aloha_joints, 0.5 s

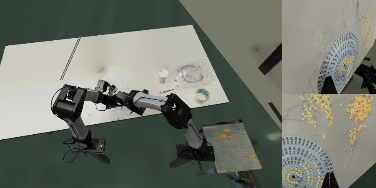R joints 62 126 93 -59 21 91, 243 22 27, 30 -19 -93, -49 -87 2, 3. L joints -12 100 37 -8 43 -25, 269 139 14, 11 -71 -70, 6 -70 72, 0. Camera -182 4 1000, 48 1 -88, 6 -100 2
[-0.202, 1.737, 0.648, -0.138, 0.744, -0.440, 0.00, 1.086, 2.206, 1.627, -1.026, 0.369, 1.594, 0.03]

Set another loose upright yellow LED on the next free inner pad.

[-0.202, 1.737, 0.648, -0.138, 0.744, -0.440, 0.00, 1.094, 2.200, 1.614, -1.009, 0.374, 1.605, 0.00]
